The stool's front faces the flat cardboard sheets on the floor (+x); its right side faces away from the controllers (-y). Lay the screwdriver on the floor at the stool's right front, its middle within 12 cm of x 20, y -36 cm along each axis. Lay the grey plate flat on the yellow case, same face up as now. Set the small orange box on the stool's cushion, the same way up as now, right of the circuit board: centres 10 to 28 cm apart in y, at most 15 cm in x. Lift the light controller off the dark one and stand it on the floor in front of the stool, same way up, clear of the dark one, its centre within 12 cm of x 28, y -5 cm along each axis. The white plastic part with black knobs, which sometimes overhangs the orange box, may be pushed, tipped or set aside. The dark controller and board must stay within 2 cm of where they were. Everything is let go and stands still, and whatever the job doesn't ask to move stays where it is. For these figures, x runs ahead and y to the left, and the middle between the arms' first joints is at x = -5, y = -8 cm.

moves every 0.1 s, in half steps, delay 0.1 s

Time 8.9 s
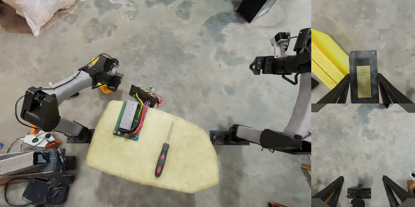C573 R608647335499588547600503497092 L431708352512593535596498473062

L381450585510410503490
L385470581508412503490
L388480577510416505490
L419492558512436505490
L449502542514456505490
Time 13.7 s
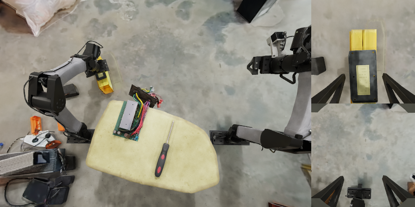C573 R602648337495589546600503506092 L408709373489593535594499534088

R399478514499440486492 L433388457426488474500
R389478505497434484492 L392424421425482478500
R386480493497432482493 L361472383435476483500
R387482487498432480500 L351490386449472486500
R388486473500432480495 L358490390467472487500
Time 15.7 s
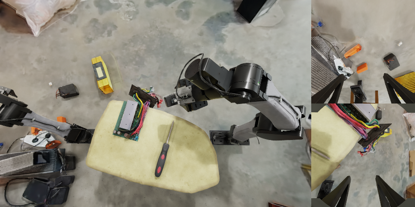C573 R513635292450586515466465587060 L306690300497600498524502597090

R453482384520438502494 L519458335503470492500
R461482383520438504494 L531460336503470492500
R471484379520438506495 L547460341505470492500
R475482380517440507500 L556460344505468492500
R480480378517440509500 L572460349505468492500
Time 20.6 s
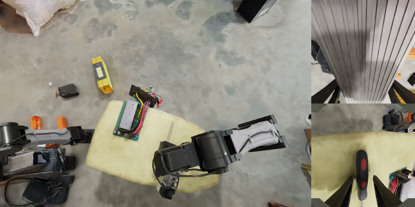C573 R500646242459591490413464534048 L319706233501600500472500596090

R502510500
R502508500
R502508500
R502508500
R502506502
R502506500
R500506500
R500504500
R500504500
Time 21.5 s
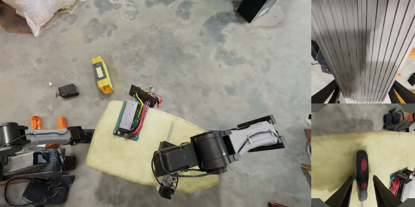C573 R500647242460591490413465534048 L319706233501600500472500596090

R500504500
R500504500
R500504500
R500504500
R500504500
R500504502
R500504502500500498460 L500500500500500500460
R500504500500500498460 L500500500500500500460
R494502502502500502472 L500500500500500500460
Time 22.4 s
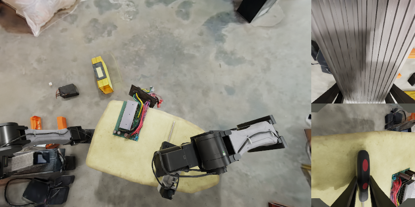C573 R501647241462592489412467534028 L319706233501600501472500596065

R494500502502500502473 L500500500500500500460
R494500504502500502473 L500500500500500500460
R494500502 L500500500500500500460
R502484502502500506490 L500472500
R508468501499500510490 L500446500
R518446503497502518490 L500400500
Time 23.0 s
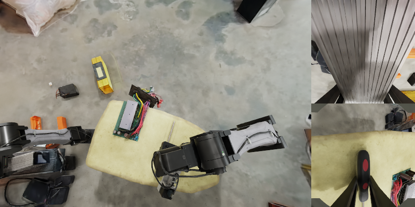C573 R501647241462592489412467534028 L319706233502600501472499596066

R527424508496506524490 L502354500
R544416528492522525490 L502312502493502513490
R561406545490538525490 L508290505488502523490
R575412562488552523490 L505310544488514525490
R583424573489560517490 L505324583488526527490
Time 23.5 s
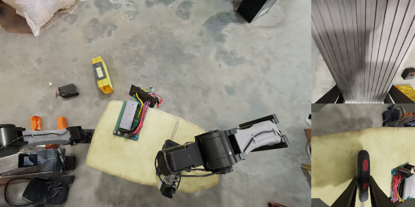C573 R505643244458590492418465545028 L313686232498600499473500596066

R580444583487566515490 L499358636492544521490
R573456586485570517490 L492376672494554522490
R574460584484570521490 L498390682496558524490
R570452582484570527490 L506396677498558524490
R564446579484570529490 L513402668500554526490
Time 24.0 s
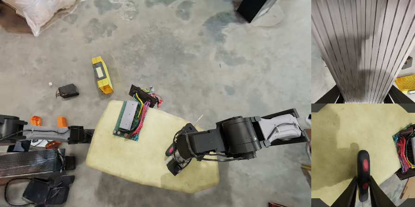C573 R517643258460591505441470575028 L308679264499600500509501600066

R558448579486570527490 L513402660502550526490
R558454577486570527490 L519412660504550524490
R564462575486570527490 L523420660506548523490
R570462576486568529490 L534436659508548523490
R572458574487568533490 L542448658510546523490
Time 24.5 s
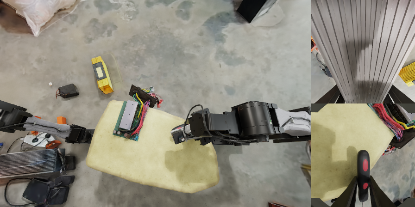C573 R526642273460590515480475595028 L310673300494600502547501588066

R568456574489568533490 L554452655510544521490
R565460571490566529490 L556452657513544519490
R563462571491566531490 L562454653515542519490
R565466569493564532490 L566450652517542519490
R569466566496564530490 L583442643519540518490
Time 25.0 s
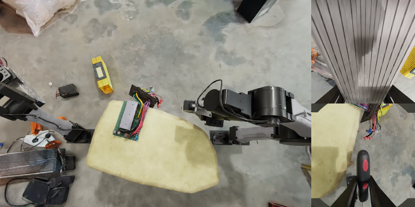C573 R536642288463589525523483596028 L326677332497600503575501566066

R565460565497564532490 L591436638521540518490
R563462563498562530490 L606434627521540516490
R563468563498562528490 L617436616521540512490
R564474559496560526490 L628438602523540512490
R564478555494560522490 L635438593527540512490
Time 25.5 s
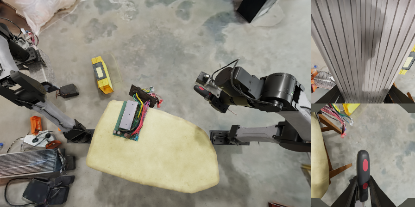C573 R547642303471589535562490578028 L349678359496600506593501537066

R562486551492558521490 L644438584527538510490
R560496549490558519490 L646438582527538508490
R558518549487558515490 L651440574526538506490
R554538550483556511490 L651440572528538504490
R545558546483550509490 L654436558528538502490
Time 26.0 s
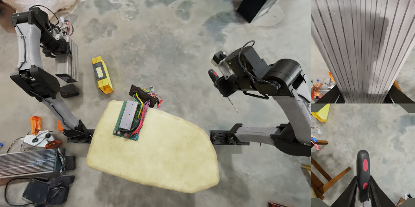C573 R560647317486592535589496546028 L382679373499600507600501506066

R535564545485544511490 L659432545528536500490
R521572536491532509490 L662428531530536498490
R511574533493524509490 L665428517532536497490
R500580526497514510490 L666428503531536494490
R496582524503508510490 L667428499531536492490
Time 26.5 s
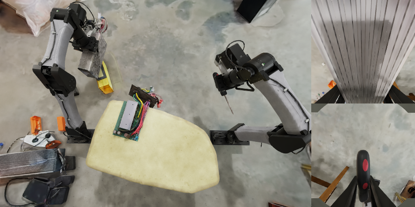C573 R568669322499598519597496525028 L416680377501600509597501476066

R494584524509504513490 L667430491533536489490
R492582525515502515490 L668430487535536487490
R492576529521500518490 L665426473533534485490
R489572533525498518490 L665428469531534482490
R487570537526496520490 L660440460529534482490
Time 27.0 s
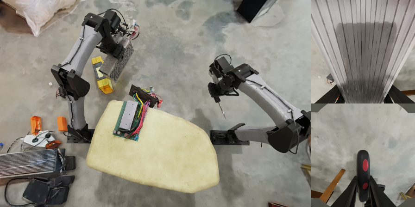C573 R571695321503599511598495522028 L450682368505599510586501449066

R487568541526496520490 L656446458528532480490
R485570543527496518490 L616480473521522484490
R484574545525496518490 L579514490513512489490
R484580547523496516490 L541548511506502494490
R484584547521496516490 L514568527504496498490
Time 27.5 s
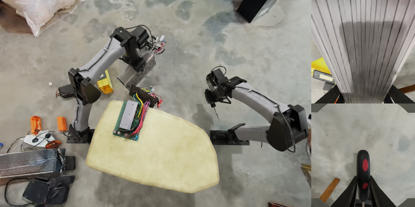C573 R573717320501599512598497521028 L472692356506600504574498432066

R482574549523496514490 L505572535504494500490
R480566553525496516490 L507564535506494500490
R478552552525496516490 L513552535508494499490
R478542550525496516490 L514546531506496500490
R476524550523496514490 L510528527508496499490
